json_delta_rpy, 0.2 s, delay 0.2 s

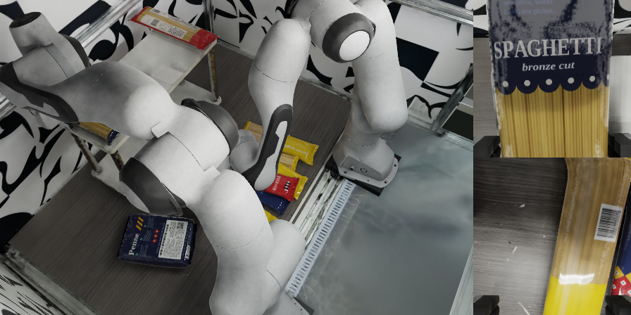R 245 110 81, -11 -3 -99, 19 -98 1, 77. L 618 225 366, -14 4 -99, 3 -100 -5, 78. Camera -109 516 1177, 32 -43 -84, -82 -57 -2

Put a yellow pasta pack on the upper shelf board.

{"right": {"position": {"x": 1.0, "y": -4.7, "z": 3.9}, "rotation": {"roll": 0.2, "pitch": 0.1, "yaw": 0.3}, "grip": 1.00}}
